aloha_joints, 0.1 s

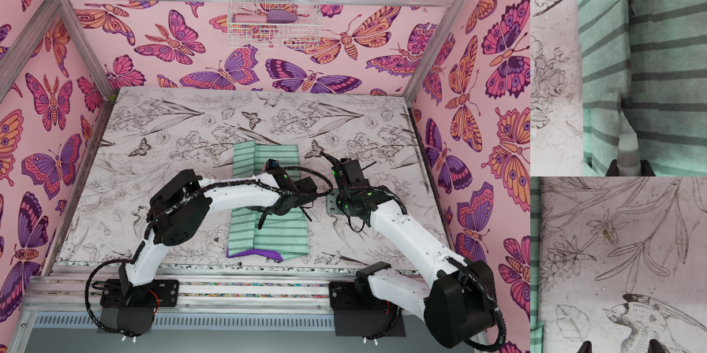R joints 23 60 38 -40 10 19, 242 -236 98, 48 1 -88, 2 -100 0, 31. L joints -64 124 95 -66 -37 -60, 263 -1 66, 50 32 -81, 0 -93 -37, 11. Camera -183 -13 926, 52 -1 -86, 1 -100 2
[-1.113, 2.158, 1.652, -1.158, -0.639, -1.043, 0.12, 0.394, 1.043, 0.659, -0.698, 0.179, 0.329, 0.34]

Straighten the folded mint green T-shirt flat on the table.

[-1.115, 2.160, 1.655, -1.174, -0.637, -1.050, 0.00, 0.394, 1.043, 0.659, -0.698, 0.179, 0.329, 0.35]
